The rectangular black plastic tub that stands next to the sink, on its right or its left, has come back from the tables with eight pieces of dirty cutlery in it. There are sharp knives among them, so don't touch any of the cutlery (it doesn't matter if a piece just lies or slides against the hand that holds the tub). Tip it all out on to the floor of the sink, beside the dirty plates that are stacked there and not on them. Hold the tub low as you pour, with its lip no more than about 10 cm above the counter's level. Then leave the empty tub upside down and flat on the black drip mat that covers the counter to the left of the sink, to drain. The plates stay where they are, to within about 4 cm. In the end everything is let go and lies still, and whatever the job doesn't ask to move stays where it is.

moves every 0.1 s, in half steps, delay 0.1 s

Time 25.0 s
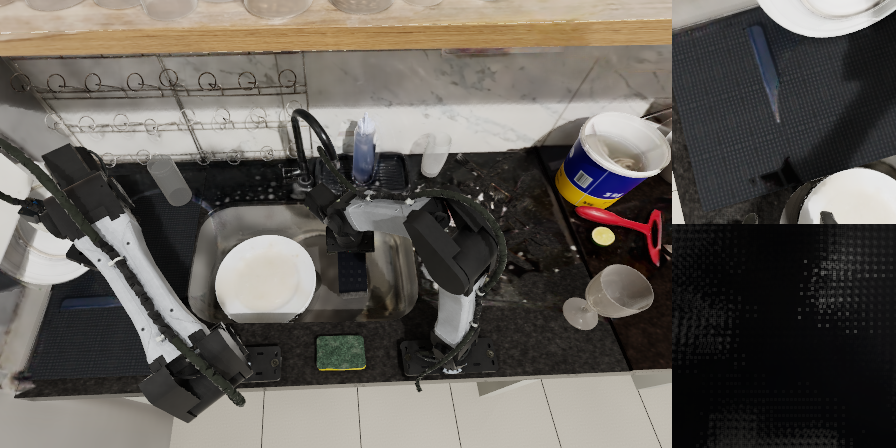C559 R510713362512597523599488498069 L398650325448585511523502597029

R580512442473506446490
R582508444473506446490
R584508445475504448490
R582510444474502452490
R584510443474502454490
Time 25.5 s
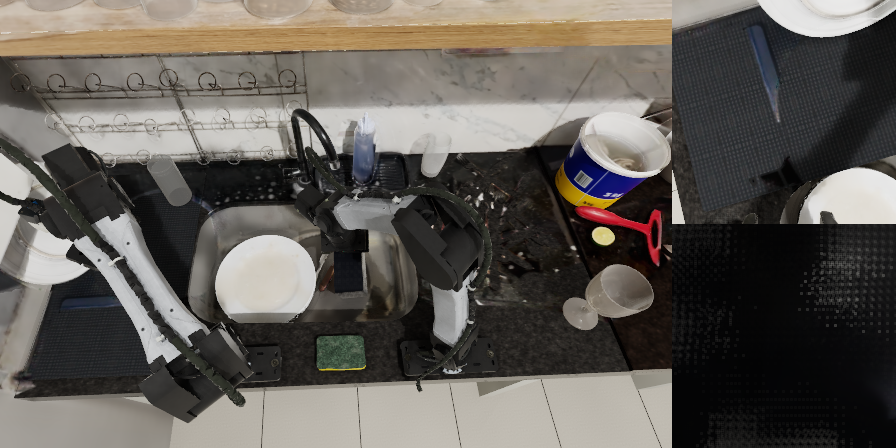C559 R509714362517596523598483496069 L398650325448585511523502597029

R586510443472502454490
R586510443472502454490
R586510443472502454490
R582510444473502458490
R574504445475502462490
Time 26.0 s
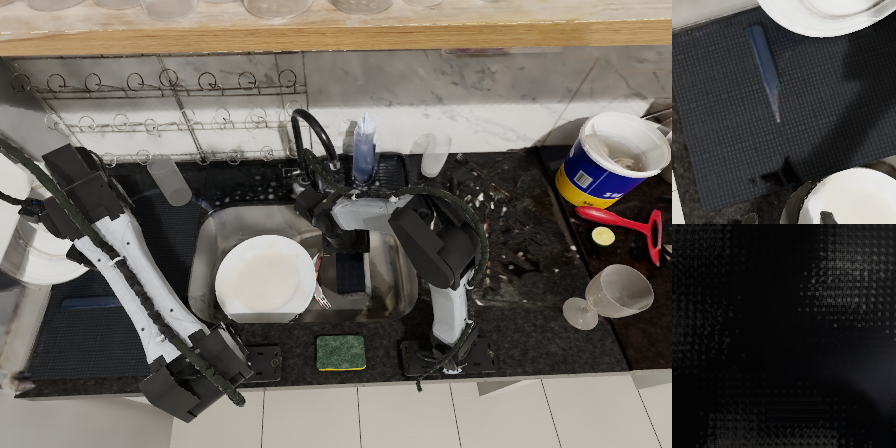C559 R511715361522595522597478496069 L398650325448585511523502597029

R563498450476502469490
R555496453477500475490
R546496458479500479490
R539494463482500481490
R531494468486500486490
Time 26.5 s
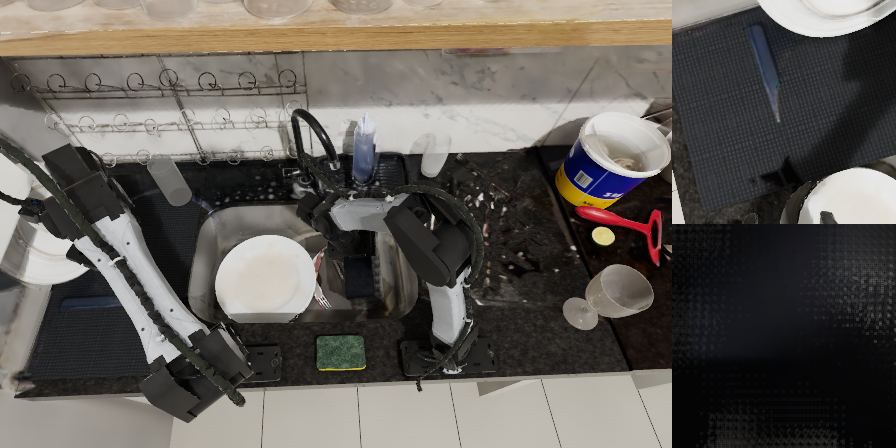C559 R516715358531593517595469497069 L398650325448585511523502597029

R524496475487500490490
R517498480491500493490
R512498485493500495490
R505500491
R503500494
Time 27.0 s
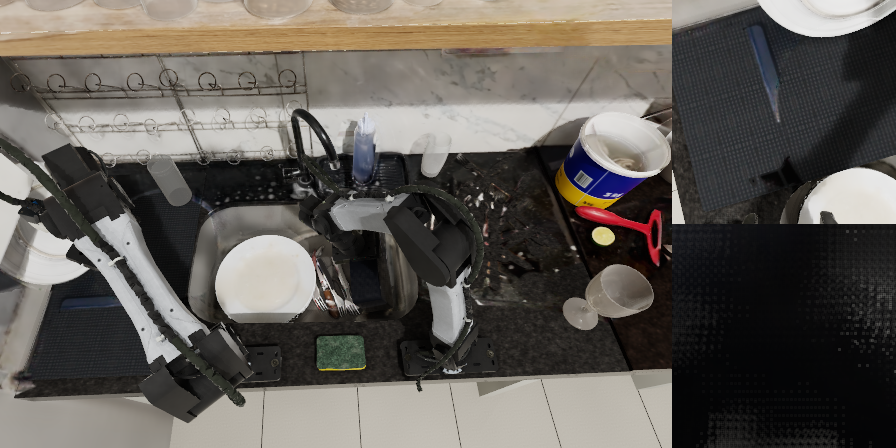C559 R519715355537592512593463498069 L398650325448585511523502597029

hold
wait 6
R498488498506494503490
R498474498512488504490
R501450494522476505490
R499426496532466504490
